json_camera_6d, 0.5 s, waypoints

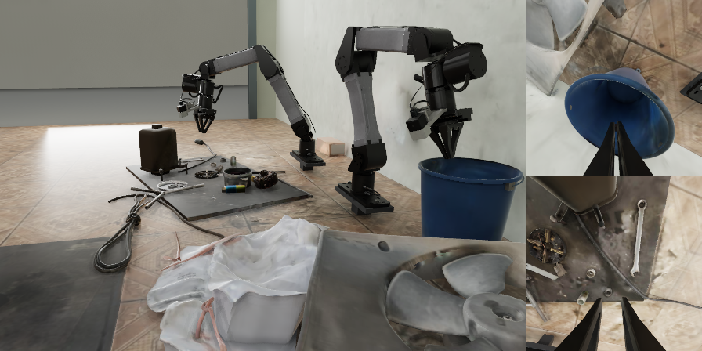R -250 -189 1662, -14 97 19, -51 -23 83, 28. L 407 -50 888, 17 99 3, -56 7 82, 5. Camera 410, 0 -96 -27
{"right": {"position": [-0.250, -0.189, 1.662], "rotation": [-0.847, -0.022, -0.531, -0.512, -0.232, 0.827], "gripper": 0.028}, "left": {"position": [0.407, -0.050, 0.888], "rotation": [-0.808, 0.156, -0.568, -0.565, 0.068, 0.822], "gripper": 0.005}}

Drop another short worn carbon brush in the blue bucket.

{"right": {"position": [-0.250, -0.189, 1.662], "rotation": [-0.847, -0.022, -0.531, -0.512, -0.233, 0.827], "gripper": 0.029}, "left": {"position": [0.427, -0.067, 0.880], "rotation": [-0.801, 0.144, -0.581, -0.565, 0.140, 0.813], "gripper": 0.001}}
